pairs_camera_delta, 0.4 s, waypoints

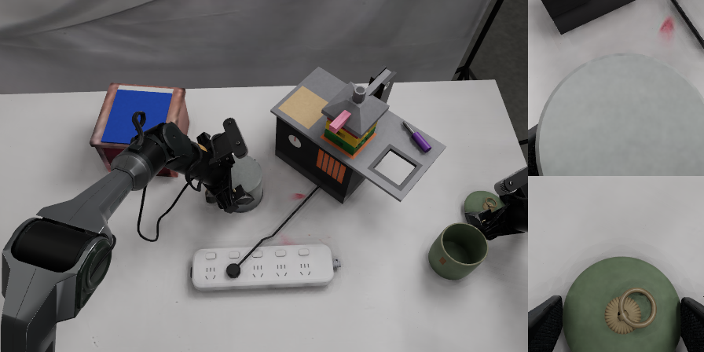R 430 62 922, -29 -7 95, 88 -40 24, 80. L -48 9 921, 52 26 82, 36 80 -48, 84. Camera 847, 0 -51 -86

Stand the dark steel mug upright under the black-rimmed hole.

R: grip=-40 | L: position x=+0 y=-2 z=+1 rotation rx=+0.5 ry=-0.1 rz=-0.1 grip=-41
